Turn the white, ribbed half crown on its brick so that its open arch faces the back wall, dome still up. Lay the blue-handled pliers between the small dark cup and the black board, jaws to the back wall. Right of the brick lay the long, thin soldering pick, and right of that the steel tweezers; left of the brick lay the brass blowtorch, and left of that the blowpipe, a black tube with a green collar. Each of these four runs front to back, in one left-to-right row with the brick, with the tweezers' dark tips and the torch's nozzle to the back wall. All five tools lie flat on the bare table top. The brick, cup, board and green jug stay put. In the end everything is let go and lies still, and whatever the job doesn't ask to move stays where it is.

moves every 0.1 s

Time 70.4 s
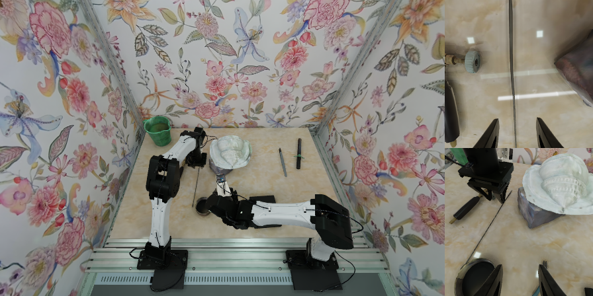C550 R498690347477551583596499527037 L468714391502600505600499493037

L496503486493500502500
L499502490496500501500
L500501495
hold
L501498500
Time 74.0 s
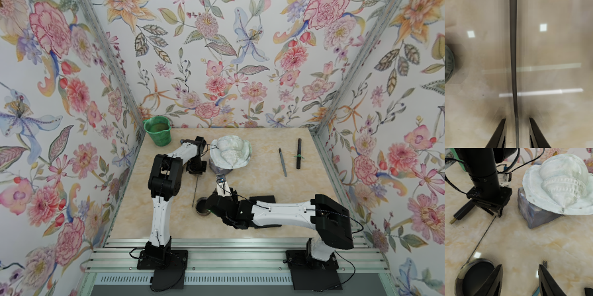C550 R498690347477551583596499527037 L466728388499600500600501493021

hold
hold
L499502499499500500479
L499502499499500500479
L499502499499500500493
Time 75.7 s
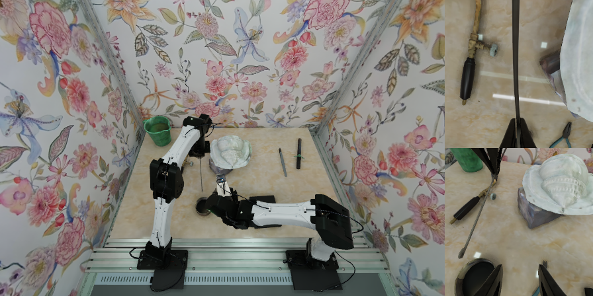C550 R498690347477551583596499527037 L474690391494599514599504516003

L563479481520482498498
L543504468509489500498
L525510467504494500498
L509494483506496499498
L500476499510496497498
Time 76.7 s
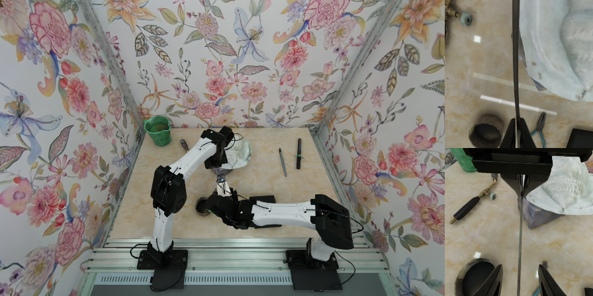C550 R498690347477551583596499527037 L490692378492597521597503525003

L499487503504499499498
L500493502
L501498501
hold
hold
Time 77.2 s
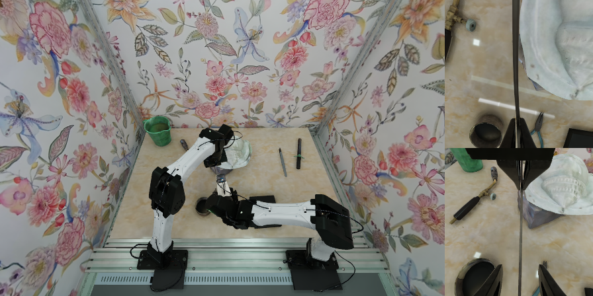C550 R498690347477551583596499527037 L490689379492597524597501526003

hold
hold
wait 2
R493501507502498502500
R487502514503496504500
R489512521503497503500
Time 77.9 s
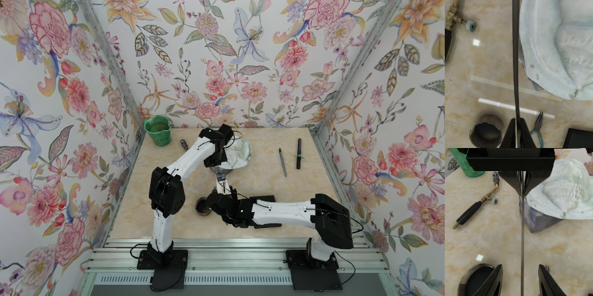C550 R497689348475549584596501528037 L490689379492597524597501526003

R493525524501498499500
R497534519499499495500
R499535513498499493500
R499527506498498495483
R497520502499498496483
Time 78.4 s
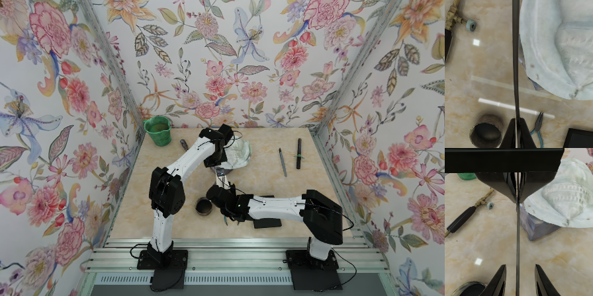C550 R496692356476547585596502526025 L490689379492597524597501526003

R498518500499498497491
R498519500499498496500
R499519499499498496500
R500519499498498496500
R500519499498498496500
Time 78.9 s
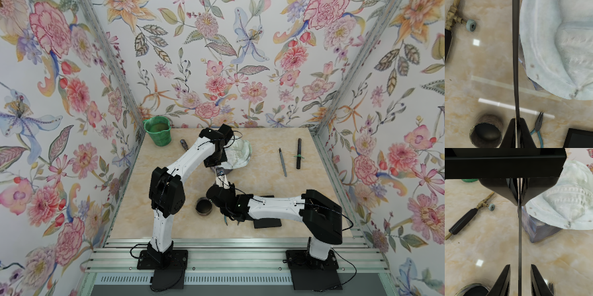C550 R496692357475546585596502527021 L490689379492597524597501526003

R500520499498498495500
R501518499498498496500
R501512499499499497500
R500504499
R499498500
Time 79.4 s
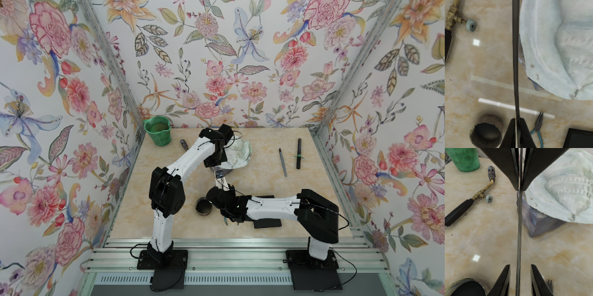C550 R496697356476549584596499528021 L490689379492597524597501526003

R499498500
hold
hold
R499499500500500500480
R499499500500500500480 L500501500
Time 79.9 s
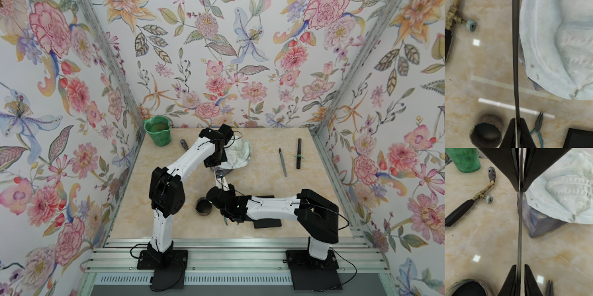C550 R496697356476549584596499528005 L490689379492597524597501526003

R500499500500500500493
hold
L500501500500501501538
L500501500500501501538
L500492498500501501526
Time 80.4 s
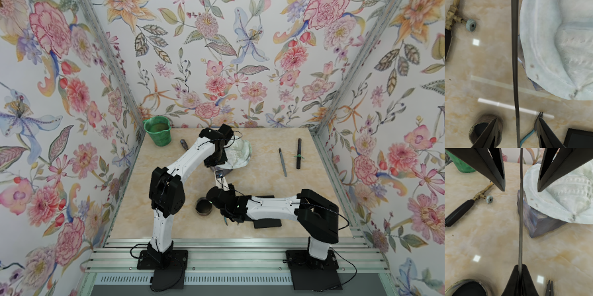C550 R496697356476549584596499528002 L490688379493597524597501526039

L500484496
L501470493
L501463489
R501510485496498496498 L495482500498503502500
R502521470492496493498 L487505512495505503500
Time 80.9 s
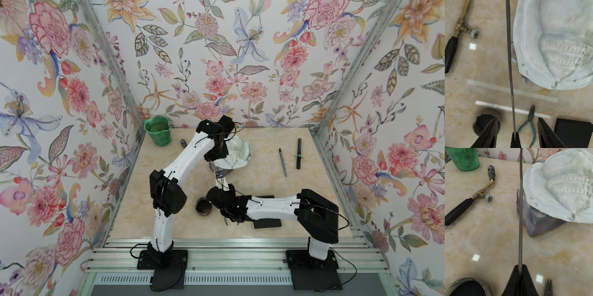C550 R496698356476550583596498529002 L491676379495596528597498524040

R515499467491496493498 L459506514498504502500
R525472467492497494498 L436493515503502499500
R544446488495502497498 L421473518512500496500
R555429505497507501498 L421452524521500494500
R562432517498509501498 L441456527521500495500
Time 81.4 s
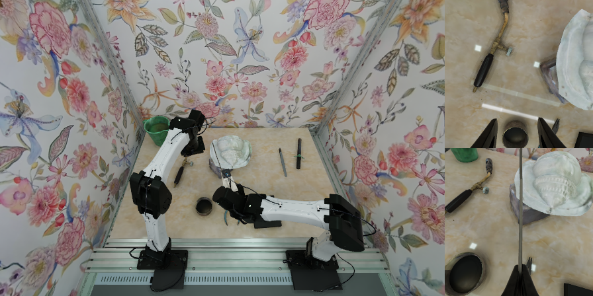C550 R507685350479556580596495529002 L463673386494595532596496529040

R567440524498511499499 L460473526516500497500
R570450522497509497499 L483491518508502499500
R569454520496507496499 L498498511504503499500
R568457525497506498499 L503500506503503499500
R565458530499505500499 L503500505503502499500
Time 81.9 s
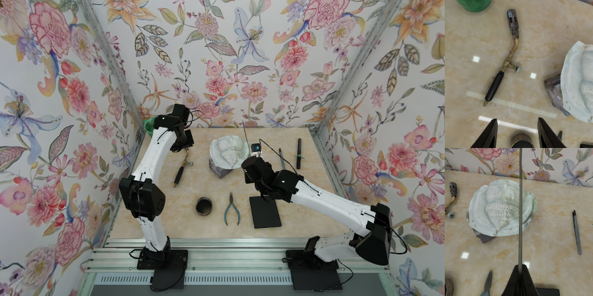C550 R535664363493557582599495512002 L455668391495592540595492530040

R559471544501504502499 L503500505503502499500
R552481556503503503499 L502500504
R539504563504501503499 L502500503
R526521568506500504499 L502498502
R513543563505497504499 L501498500
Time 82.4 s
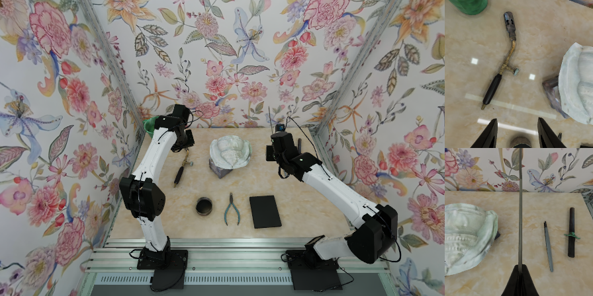C550 R559665386503557582600496499002 L456669392496591541596491528040

R508559557503497504499 L500498499
R504567543502497505499 L499498499
R501568535503497506499 L499496498
R497571519501497507499 L499495499
R495574509499498507499 L500496499
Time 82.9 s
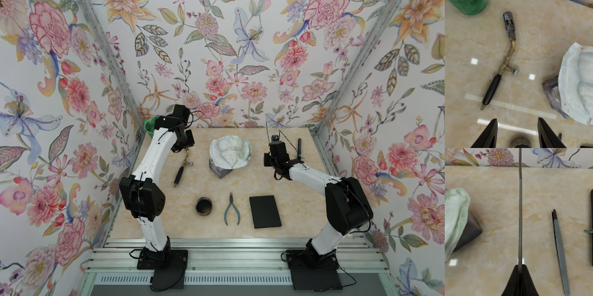C550 R563700398503565576600496499002 L456669392496591541596491528040

R493567497498498506499 L500496499
R492559490497498505499 L500497499
R493542489498499506499
R492530491500500506499
R492520493500500505499
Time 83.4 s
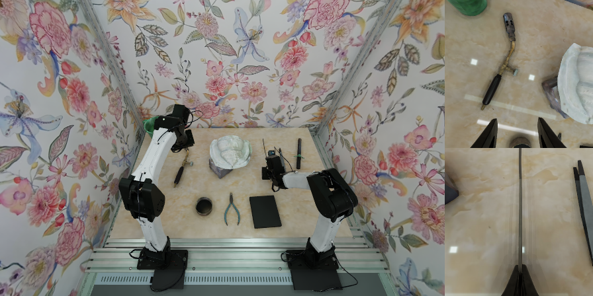C550 R564723392502572570600497500002 L456668392496591542596491528040

R491516493500499504499
R491509495500499504499
R492505496501499504499
R493503498501499504499
R494502498501499503499
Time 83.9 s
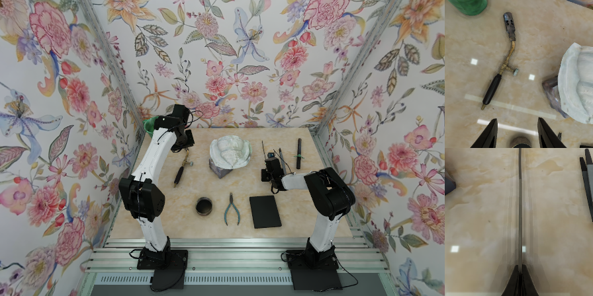C550 R563726392501572570600498501002 L456668392496591542596491528040

R494502497501499503499
R494503497
R495503497
R496501499
R498500500
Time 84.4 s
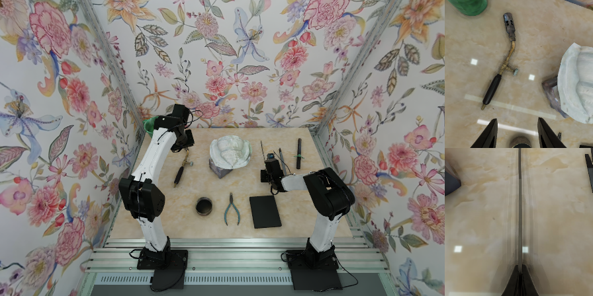C550 R562726391499571570600500501002 L456668392496591542596491528040

hold
hold
hold
hold
R500500500499500500526
